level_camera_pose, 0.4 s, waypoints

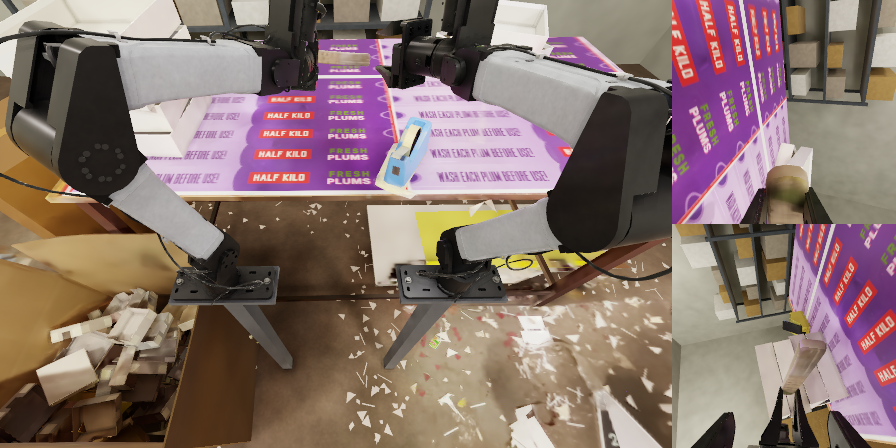R 88 259 603, -58 24 78, 5 96 -26, 57. L -70 285 643, 2 33 95, 7 -94 32, 23. Camera 552, -1 81 58, 100 1 0
R522565401442524578505596474057 L483571411502533595507406532023

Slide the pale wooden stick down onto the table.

R521564399439522576500596472057 L481567409500528596500404528000
